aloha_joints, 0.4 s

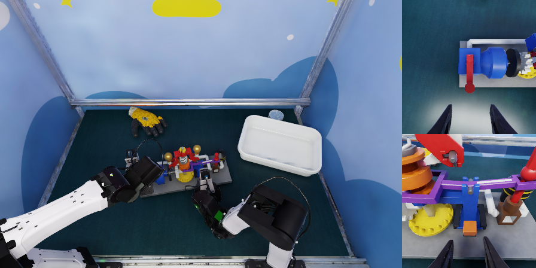R joints 54 102 27 47 40 19, 309 -70 53, 92 16 -37, 17 -98 0, 34. L joints -47 76 61 -54 -27 -51, 253 150 159, 56 9 -82, 17 -99 0, 46. Camera -125 -58 883, 64 -1 -77, -1 -100 0
[-0.816, 1.326, 1.066, -0.949, -0.478, -0.897, 0.48, 0.942, 1.782, 0.463, 0.828, 0.693, 0.324, 0.36]

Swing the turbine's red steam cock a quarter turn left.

[-0.816, 1.330, 1.063, -0.949, -0.480, -0.894, 0.48, 0.927, 1.806, 0.466, 0.874, 0.687, 0.306, 0.35]
